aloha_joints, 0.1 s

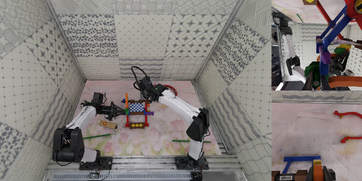R joints 44 110 108 -56 26 34, 396 -26 219, 64 2 -77, 3 -100 1, 18. L joints -3 82 54 -42 74 -112, 258 133 207, 4 -97 -24, 100 5 -2, 14. Camera -118 57 881, 64 -1 -77, 0 -100 0
[-0.058, 1.433, 0.949, -0.729, 1.293, -1.961, 0.15, 0.773, 1.912, 1.889, -0.975, 0.453, 0.596, 0.19]

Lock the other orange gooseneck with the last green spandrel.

[-0.058, 1.409, 0.934, -0.683, 1.270, -1.992, 0.00, 0.780, 1.910, 1.889, -0.975, 0.452, 0.599, 0.00]
